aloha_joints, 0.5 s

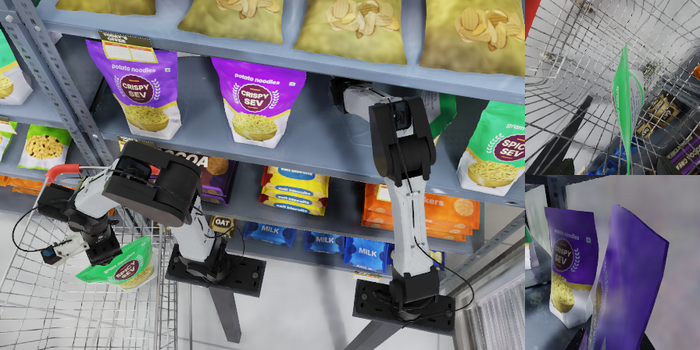R joints 26 135 93 45 -28 0, 552 149 208, 59 80 4, 80 -60 2, 34. L joints 86 94 41 -29 -8 -45, -4 475 -4, -13 15 -98, 74 67 1, 60. Camera -294 43 1095, 45 9 -89, 20 -98 0
[1.499, 1.636, 0.719, -0.510, -0.139, -0.793, 0.65, 0.454, 2.348, 1.618, 0.782, -0.482, 0.005, 0.36]

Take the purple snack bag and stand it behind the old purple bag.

[1.502, 1.636, 0.719, -0.505, -0.149, -0.794, 0.65, 0.466, 2.359, 1.604, 0.775, -0.487, 0.007, 0.67]
